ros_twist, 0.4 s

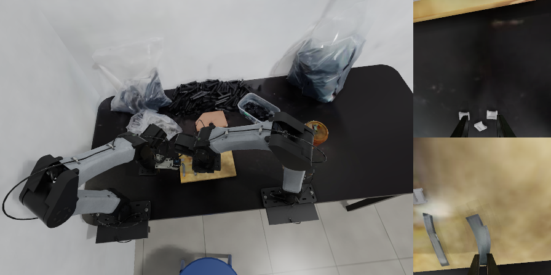R 125 -14 37, 1 1 -100, -11 -99 -1, 9. L 155 189 26, 6 -3 -100, -99 11 -6, 30. Camera -173 3 854, 47 -3 -88, -10 -100 -2

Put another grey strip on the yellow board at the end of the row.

right_twist: {linear: {x: -0.001, y: 0.000, z: -0.001}, angular: {x: -0.01, y: 0.00, z: 0.00}}
right_gripper: {position: 0.000}
left_twist: {linear: {x: 0.001, y: 0.000, z: 0.002}, angular: {x: -0.01, y: -0.01, z: 0.00}}
left_gripper: {position: 0.030}
